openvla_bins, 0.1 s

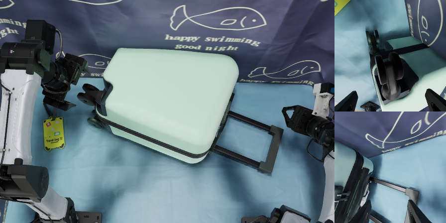R 361 5 955, -27 -35 90, 89 26 37, 53. L -240 -65 899, 28 18 94, 37 -93 7, 93. Camera 1061, 0 -40 -92

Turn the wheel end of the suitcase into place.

128 128 128 128 128 128 139 128 129 130 129 128 128 255
